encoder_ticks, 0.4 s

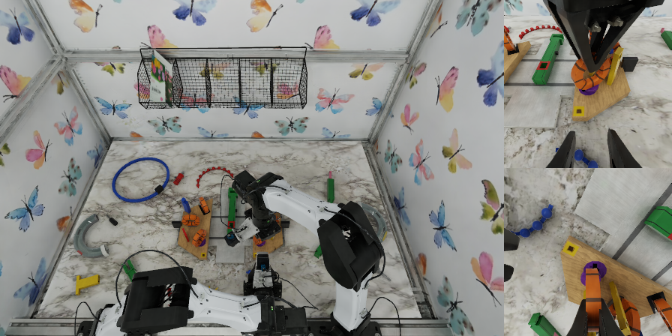R joints 40 107 81 -65 1 -81, 259 -88 90, 0 0 -100, 86 51 0, 12. L joints -89 125 80 -41 -66 -87, 164 -89 70, 92 -1 -40, 0 -100 1, 32. Camera -122 -60 883, 63 0 -78, 0 -100 0
2498,3266,2970,1309,2054,1126,12,1035,3473,2959,1586,1300,1063,32

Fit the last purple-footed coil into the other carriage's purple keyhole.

2500,3259,2966,1324,2053,1128,0,1035,3473,2959,1586,1300,1063,33
